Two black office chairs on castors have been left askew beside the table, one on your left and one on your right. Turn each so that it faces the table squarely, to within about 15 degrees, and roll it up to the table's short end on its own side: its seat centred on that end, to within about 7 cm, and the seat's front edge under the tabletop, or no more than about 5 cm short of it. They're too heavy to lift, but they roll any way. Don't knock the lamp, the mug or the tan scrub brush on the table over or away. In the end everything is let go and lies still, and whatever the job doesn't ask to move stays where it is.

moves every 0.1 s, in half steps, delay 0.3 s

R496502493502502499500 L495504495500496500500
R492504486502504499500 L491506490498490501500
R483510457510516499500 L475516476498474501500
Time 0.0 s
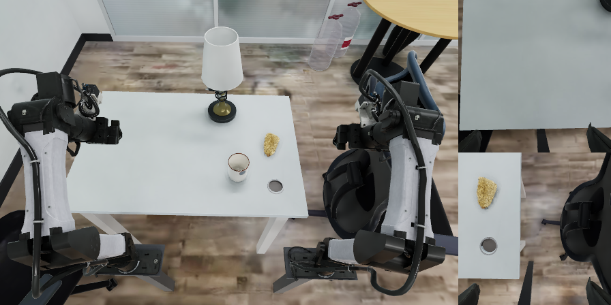C556 R591648362501588547600499500092 L417647364501587550600501495092

R474510432518524497500 L461522461498458501500
R478518392524540498500 L436532438498436501500
R491528372530554496500 L418538424498420501500
R529542364530568494500 L407548413496406501500
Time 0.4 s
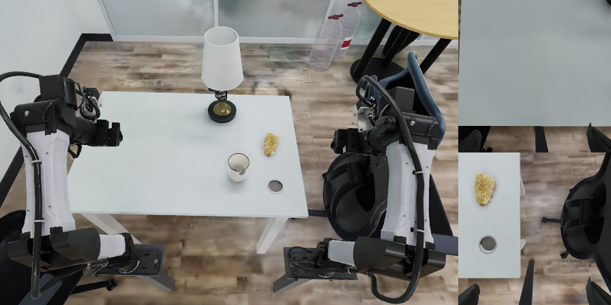C556 R589651359502588547600498498092 L416650362499588547600500501092

R563550370531578492500 L402556410496400501500
R605554386525582491500 L399562406496398499500
R612556405515572494500 L399566406496398499500
R584538435511544493500 L432540437500430500500
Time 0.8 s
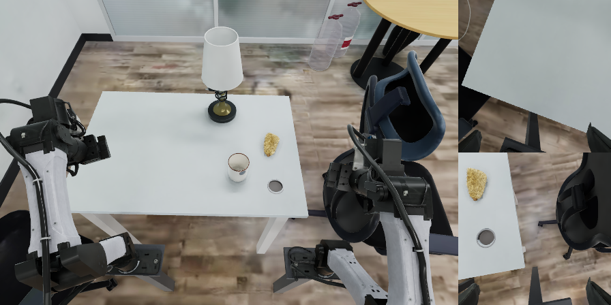C556 R587658337516580557597497477092 L404659350483591539592500540092

R570542459506512492500 L436544436500432500500
R587546475508500490500 L427552428500426500500
R616556484506502490500 L417574410497412497500
R630562491503504495500 L414582409497410497500
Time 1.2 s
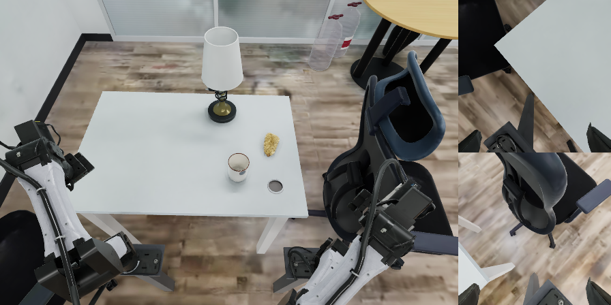C556 R608668316549576543568498426092 L390670338470593523563501577092

R635574487500520506500 L416590408497408495500
R639582478496536516500 L420596409498408492500
R641590478493546522500 L425602410498410492500
R641594480492552525500 L427604410500410492500
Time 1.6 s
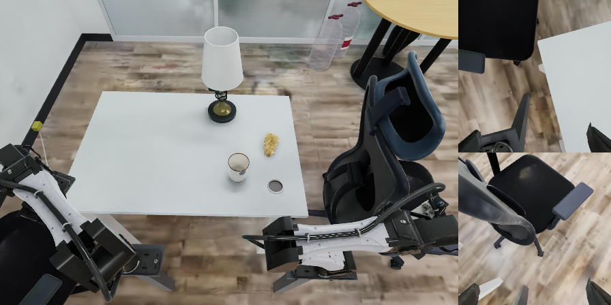C556 R630677311557573538560495420092 L376682325465593508523500597092

R640596488491554529500 L434610412500410492500
R647584493490556525500 L436614413500410492500
R658570502491556521500 L443618416502410491500
R657570508491558521500 L445622415502408493500
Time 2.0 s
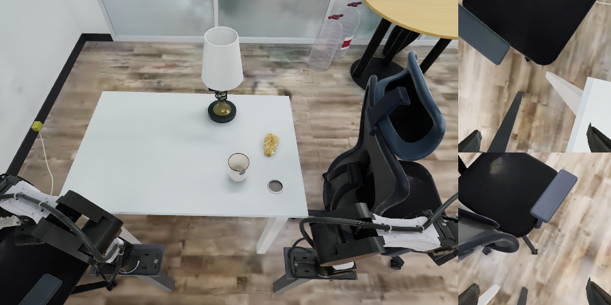C556 R655695309553582523543498410092 L361700312470595492475500597092

R652580518493558522500 L450622420502412493500
R645586524496558524500 L452620426503414495500
R630594532498556525500 L449600439502434501500
R622596540500554525500 L443582447500454508500
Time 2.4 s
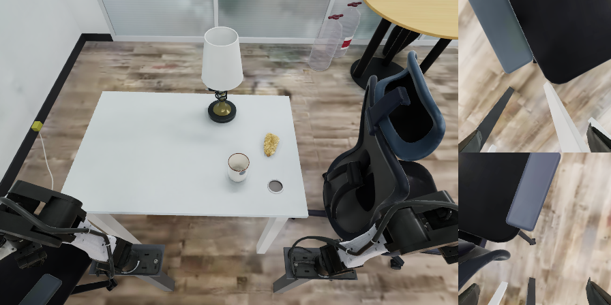C556 R679713310540592506520498402092 L350721299483597483434502575092

R602586544502540514500 L455552462498474509500
R586576546502528501500 L466532474497488505500
R557548535501516496500 L473510484497494505500
R538528525499510496500 L474500488498496507500
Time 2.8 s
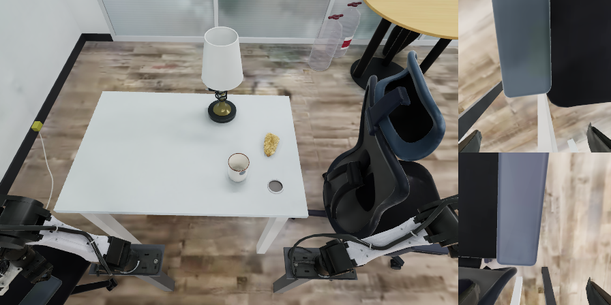C556 R699732315521598496496496400092 L344741290492598480413503550092

R523508517499506496500 L477496490498496507500
R519498509 L479496491497498505500
R513494509 L479496491
R512496507 L479496491497498505500
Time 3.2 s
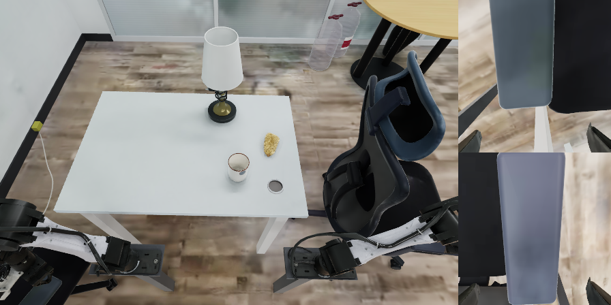C556 R706742319519598495488497401092 L343744288493598480412503547092

R510498508 L485496491
R510498508 L492498494
R506498507 L495498497
R503500505 L498498499
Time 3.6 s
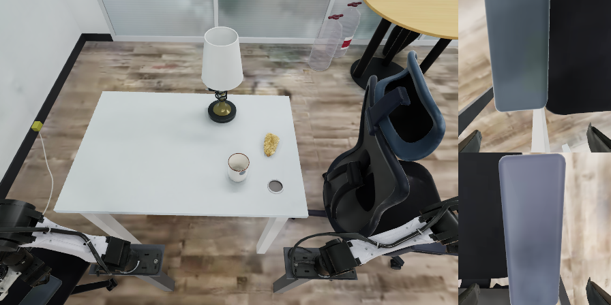C556 R707742319520598494487497401092 L341744288491598480412502547092

L498500499
hold
hold
hold
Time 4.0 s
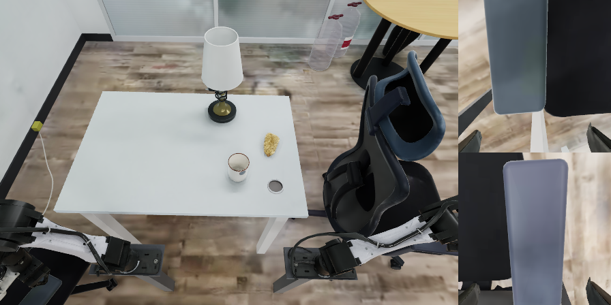C556 R708741320521598494486497401092 L340743287491597479412502547092

hold
R507506494 L511506487
R514512490500498500500 L523514476502500499500
R521518486500496500500 L535524466
R525520483 L547530467504502491500
R522532488 L536542478504506491500
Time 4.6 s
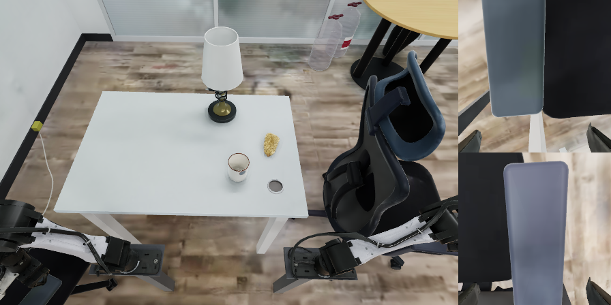C556 R709742320521598494486497401092 L339743286488597479411499546092

R519546487 L528558489506506490500
R514552484 L529566499505508488500
R516550483 L530562503505508488500
R521544484 L523556502506506492500
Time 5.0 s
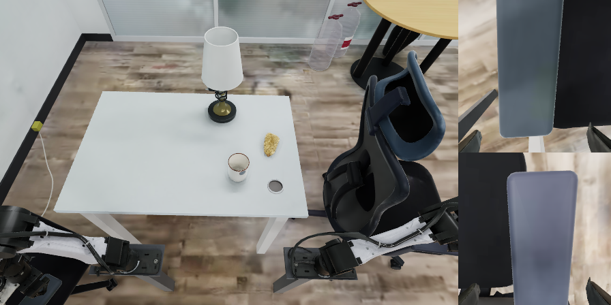C556 R712746321521598494488496401092 L340747279487597478410498543092

R523542486 L521556501506506492500
R524544488 L517556502506506492500
R522548490 L509556502506506492500
R516538492 L499540504505506497500
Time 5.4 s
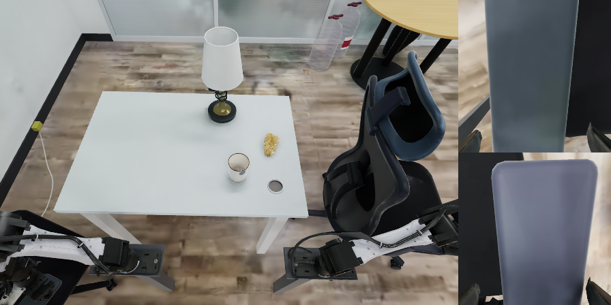C556 R713755321519598493488495401092 L340756277489597478410500544092

R514524492 L495526505504506499500
R513508493503496497500 L498512507504504499500
R515498494505496497500 L502506508506504498500
R513496493505498497500 L502504508506504498500
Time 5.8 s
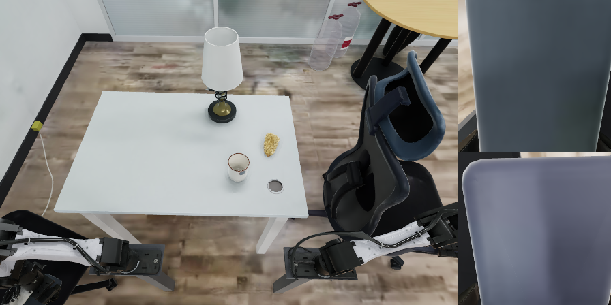C556 R715763320519598492488495401092 L342765276491597478410502544092

R513498493 L504502507506504498500
R510500491 L504502507504504499500
R510498491 L504502509504504499500
R506500492 L504502507503504497500
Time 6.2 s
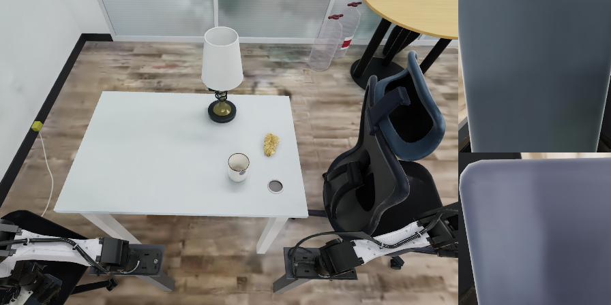C556 R715763320520598492488495401092 L341765276491597478410502544092

R503500495 L504502507
L503502505
L505502503
L504502501
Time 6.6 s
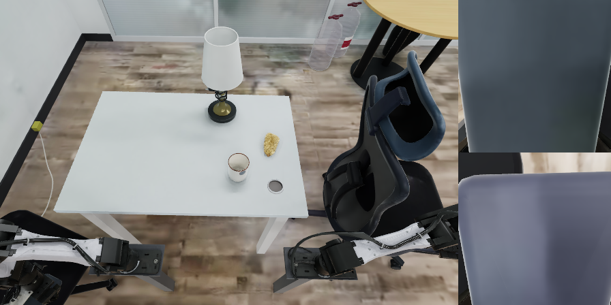C556 R717763319521598494488496401092 L341766277491597480411501545092

L504502501
R498500501498500501460 L502500501500500500460
R498500501498500501460 L502500501500500500460
R500500506502498499460 L501500502500500500460
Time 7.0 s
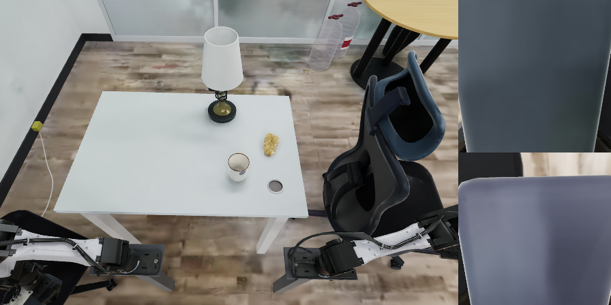C556 R717763319521598494489497401092 L341766277491598480411501546092

R500500506502498499460 L499500502502500501460
R498500507502498501460 L499500502502500501460
R498500507502498501460 L499500502502500501460
R500500506502498499460 L499500504502500501460
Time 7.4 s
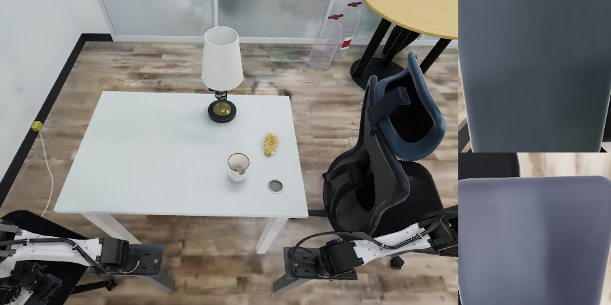C556 R717763318521598493488495401066 L342766277492598480411502546069

R503498505504510499490 L490500534504512501490
R507496504508524498490 L481498563507524502490
R511494503510532497490 L477498576509532502490
R511492503512542497490 L473498602511542503490
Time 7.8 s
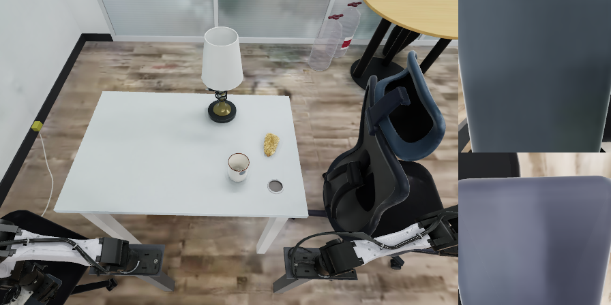C556 R717763318521598493488495401066 L342766277492598480411502546068

R511492503513554495490 L468498624515554502490
R511492501515562494490 L466498637517564502490
R508490498518580491490 L471498642523580502490
R505490497520596489490 L475500643527596501490
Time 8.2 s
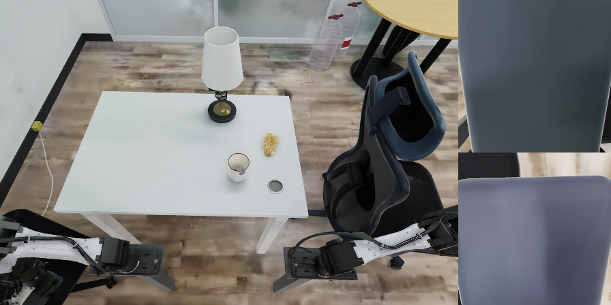C556 R717763318521598493488495401066 L341766280491597478411502545067

R496490499520610489490 L478500636531610500490
R492488500521622486490 L481502633532622498490
R482488503521628484490 L482502631534632495490
R476488502518632483490 L483502633534642495490
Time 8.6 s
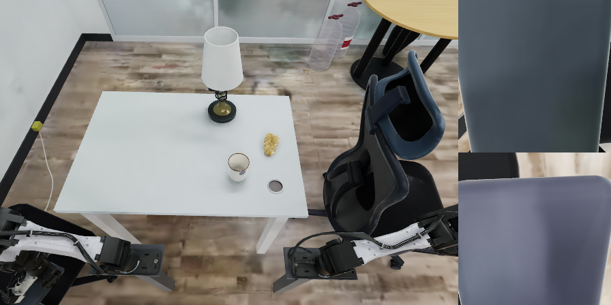C556 R716763319521598493485496401066 L340766287489597478413501549067

R464490505517628485490 L482502637533652493490
R454490508515624486490 L479502640533660491490
R448490514515624486490 L476500655531666492490
R456490507515616486490 L480500652531656492490
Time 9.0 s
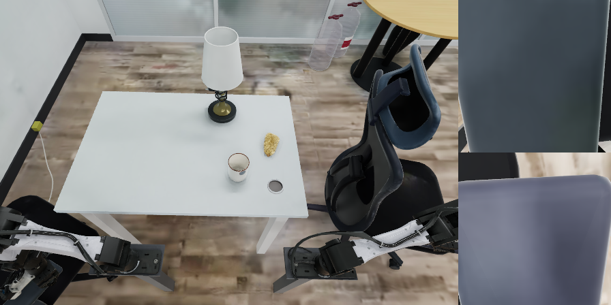C556 R714764322521597491476496403066 L337766289485597480420500560067

R467490500513610486490 L485500647529644492490
R465490507513608486490 L484500661529648492490
R477490500513598486490 L489500654530638494490
R491490490513590486490 L497500646528624495490
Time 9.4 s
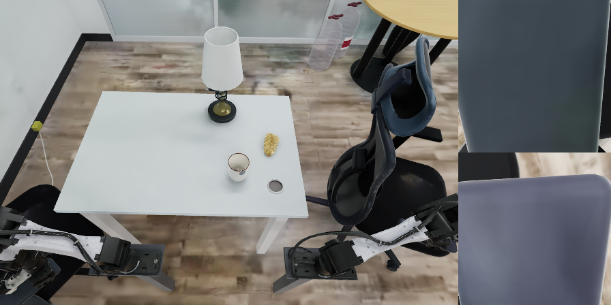C556 R710764325520597489464497407066 L335766291483597484432500574068

R492490492513586486490 L499500653528622495490
R488490495513586486490 L501500661528618495490
R495490487511580487490 L507500647528606495490
R491490496511580487490 L517500651527604491490
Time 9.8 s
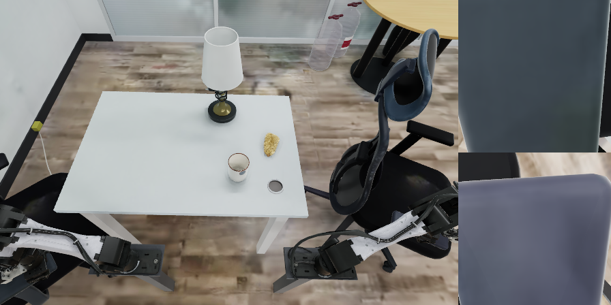C556 R704764330519597486450497413067 L331766296481598489450500586068

R487490505513582488490 L523500653526602489490
R481490515513584488490 L528500656526602487490
R488490509513580488490 L539500641525594485490
R487488514513582488490 L538500647523596486490
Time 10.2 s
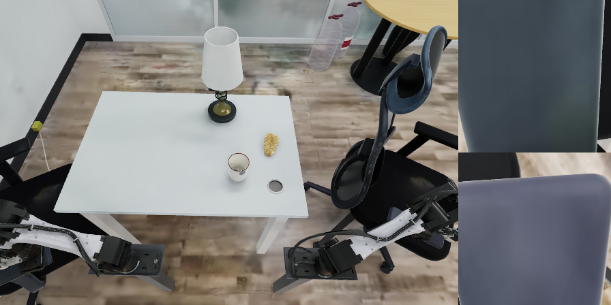C556 R701764333518597485443498418067 L324766304476597493466499594068

R484488517512582489490 L539500655523598486490
R493488506512576489490 L544500644523594484490
R490488511512578489490 L540500653523598486490
R500488500512572489490 L544500644523594486490
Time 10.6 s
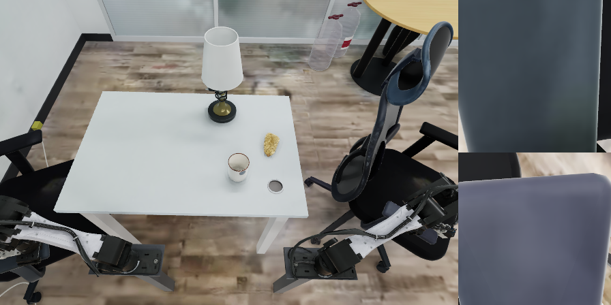C556 R697764338516597484435498424067 L320766310474597495476498597068

R495488505512574489490 L540500653523598486490
R501488498510568489490 L544500646524596488490
R498490507510572489490 L539500657524600488490
R502488501510568489490 L545500647524596488490
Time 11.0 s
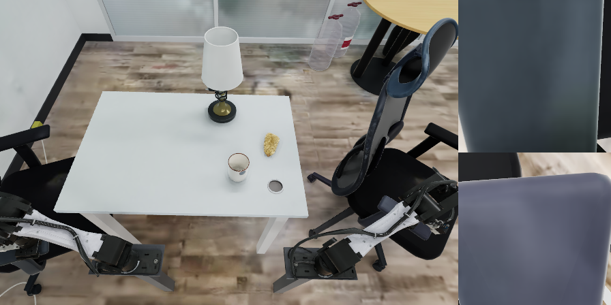C556 R693764342515597483429499429067 L318766315475597497482499598068

R507488496510566489490 L547500639524594488490
R502490506510568489490 L543500650524598490490
R506490500508564490490 L548500643524594488490
R511488495508562490490 L552500635524592488490
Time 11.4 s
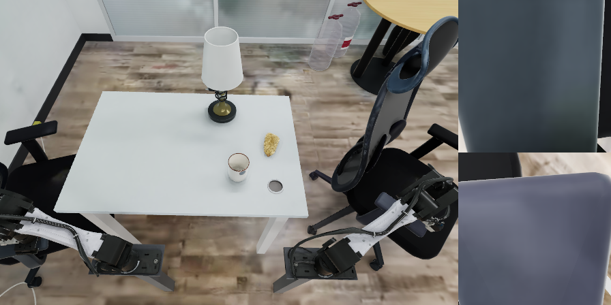C556 R691764346514598483426499433067 L316766320476597498488499599068

R506490509510564489490 L547500649524596488490
R509490504508562490490 L550500642524594488490
R512488497508562490490 L554500635524590488490
R503490510508564490490 L549500648524596488490
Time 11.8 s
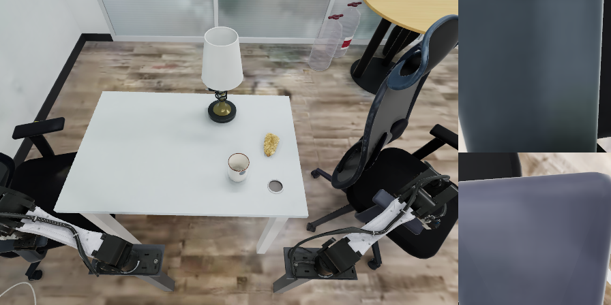C556 R689764348513598483423499436067 L314766324475597500494498600068

R505490505508560490490 L552500644522594488490
R510490497508560490490 L554500635522590488490
R501490510508560492490 L550502650524596488490
R503490505506558492490 L551502642522594488490
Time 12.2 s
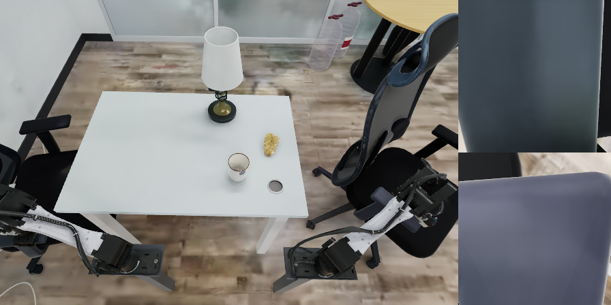C556 R688764351512598483421499439067 L313766327476597501500499600068

R509490502506558492490 L554500635524590490490
R496492516507558494490 L542502630520584489490
R485492529507558494490 L531506626515578488490
R471492541506554498490 L519506619512572489490
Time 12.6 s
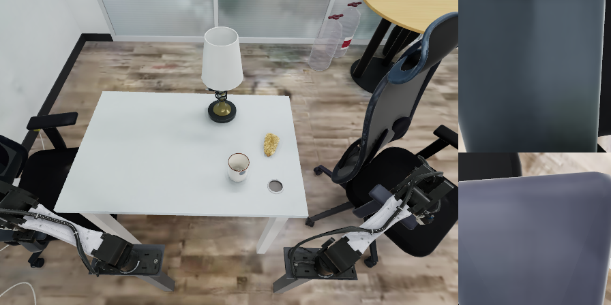C556 R686764354512598483419499442067 L312766331477597502506499600068

R461494547504550501490 L510508611510564491490
R459494548504548501490 L513510606508564492490
R456496547503544503490 L516510599506562492490
R456496545503536505490 L521512588507560494490
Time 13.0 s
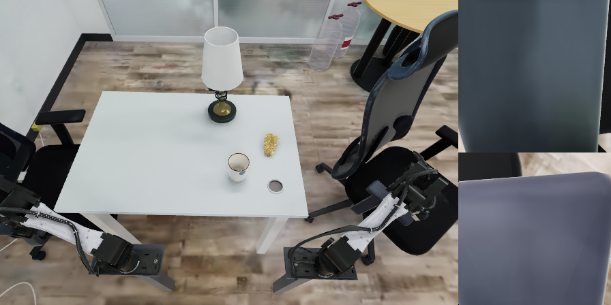C556 R684764359511598482416499446067 L310766336480598503513500599069

R456496545505528505490 L525512580505560495490
R456496538506518507490 L512508546503544497490
R456496536506510509490 L494506518502528499490
R460496535507504511490 L488504503502520499490
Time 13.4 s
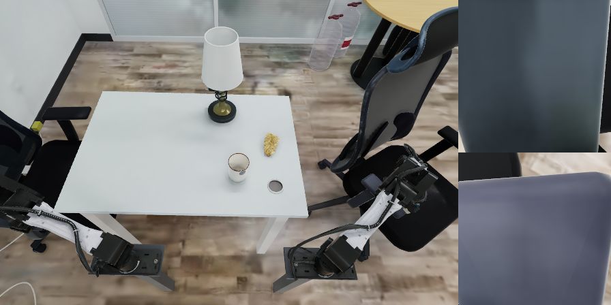C556 R679764366509598481412499453067 L307766341481598504519500598069

R477496514500498506490 L492504502500502500490
R491494496492492502490 L495504503499486504490
R491494496492492502526 L498506507499488504524
R491494498492492502526 L497506503499488502524
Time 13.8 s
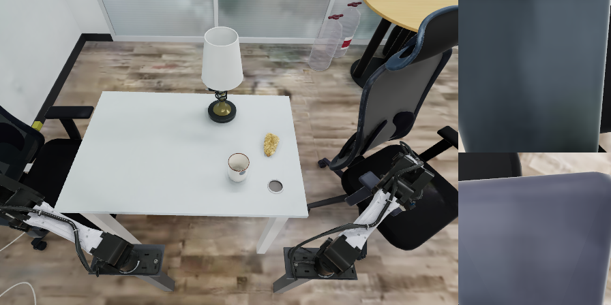C556 R677764368509598481411499454067 L306766342481598504521500598069

R491494498492494502521 L499506502499488502519
R498494499493496498500 L501506502498492501500
R497496497493498498500 L501504502
R497498495493498498500 L501504502
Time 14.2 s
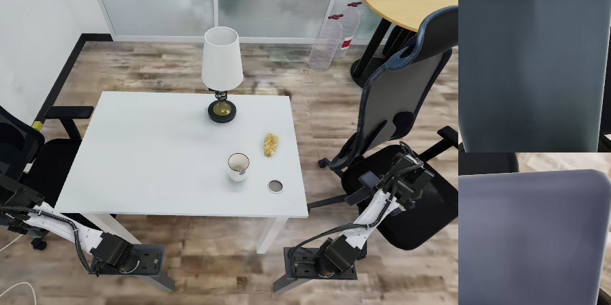C556 R676764368507598481412497453091 L305766342480598504518499598090

R497498497493498498500
R497460503495498497500 L507462502
R497422511 L514422498
R496380526 L522376496
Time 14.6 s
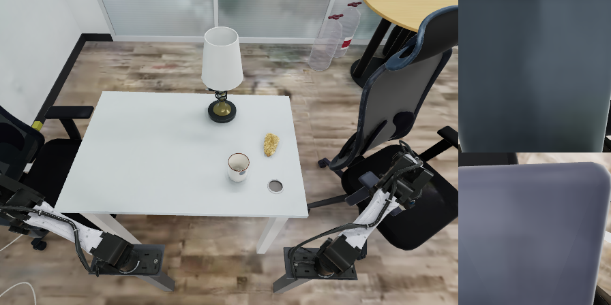C556 R675763369506598481412496452091 L306767342481598504516499599091

R493340537502502493500 L516330500502500508500
R497354536504502491500 L492350508504500515500
R505380536509504487500 L486398508506502515500
R517422533513504486500 L498454501502502506500
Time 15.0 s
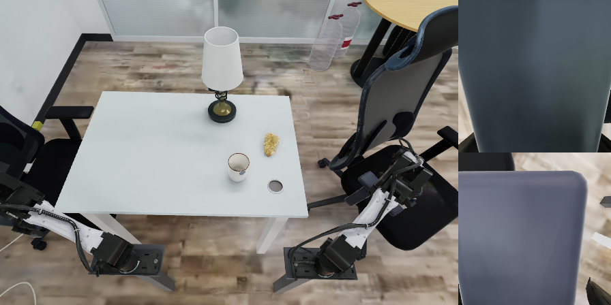C556 R673759368504597476413491451092 L312761340486599500515502599091

R515456511508506492500 L511482493
R513468503504506493500 L507482496
R513466503504506493500 L507480496
R511468503505506495500 L503478497
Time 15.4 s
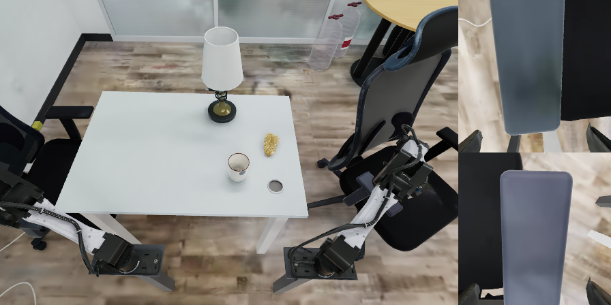C556 R671746372506597476414493449092 L309748342480598503515501599091

R511472503505504495500 L498476499
R509480504503502495500 L492476502
R504492501 L492484502
L498494499
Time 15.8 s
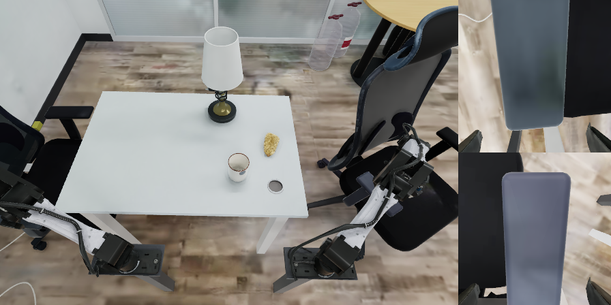C556 R672744373507597477413494451092 L311748341482598502515501599091

hold
R499504498
hold
R500504500
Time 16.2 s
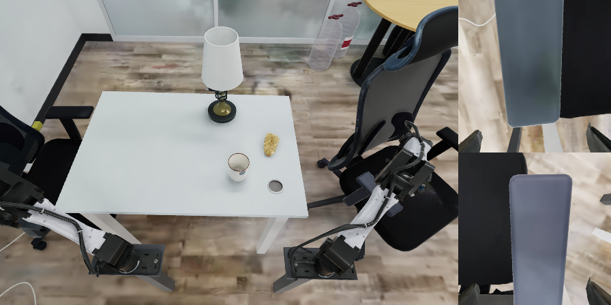C556 R673742373508597478413497451092 L310745342480598503515501599091

R498504499
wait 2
R498504499
R498504499
R498502499501494502500
R498502499501486502500
R497498503501462502500
R498490507500442500500
R496484509498410501500
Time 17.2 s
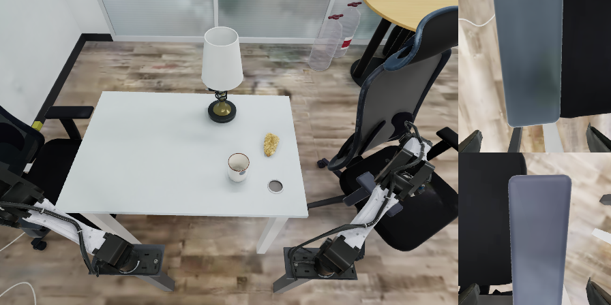C556 R672742373508597478413496451092 L310745342480598502516501599091

R494482510496386501500
R488482511494366502500
R485484512490352503500
R479486516490346503500
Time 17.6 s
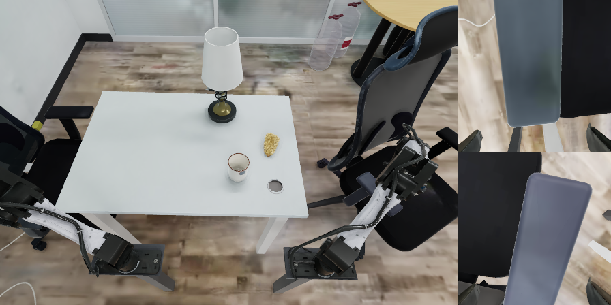C556 R673743374515597483430499429092 L310745342480598502516501599091

R478490520491342504500
R478494518491340504500
R477494523495338503500
R480494520497340505500
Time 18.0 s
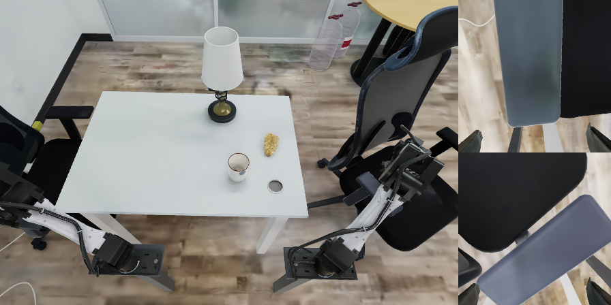C556 R672740375525597496490498401092 L310745342480598502516501599091

R484492519499340504500
R485492521503340503500
R482490525507338502500
R488490532511342503500
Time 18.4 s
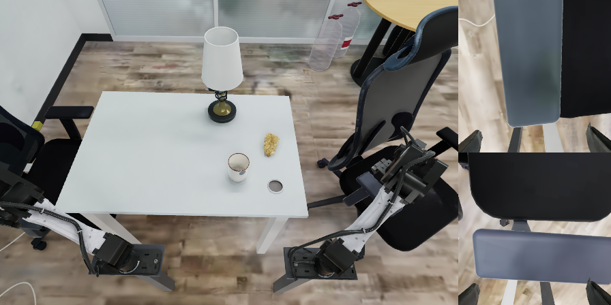C556 R670740378521597509561495421092 L310745342480598502516501599091

R490500534511344503500
R487520528510364506500
R482534519508382506500
R483536515508414508500
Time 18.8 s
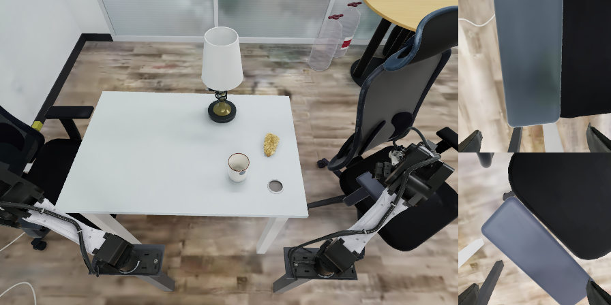C556 R669735379508598519599495484092 L310745342480598502516501599091

R489530515510440506500
R493526512508466508500
R492526508506480509500
R491528506505490511500
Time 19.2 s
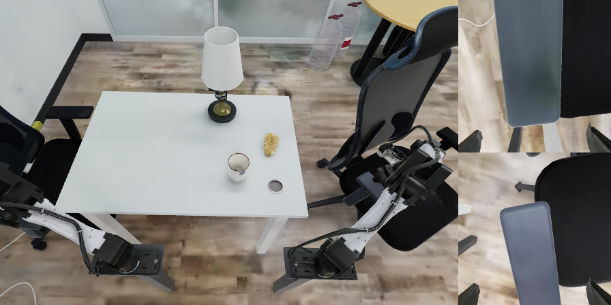C556 R667736381496598520593496537092 L310745342480598502516501599091

R489528505505494511500
R489528505505496511500
R490524501503498510500
R494514502502498506500
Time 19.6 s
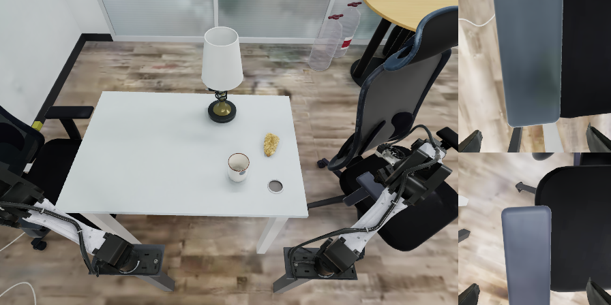C556 R668736382495598521588495546092 L310745342480598502516501599091

R501504502
hold
hold
hold
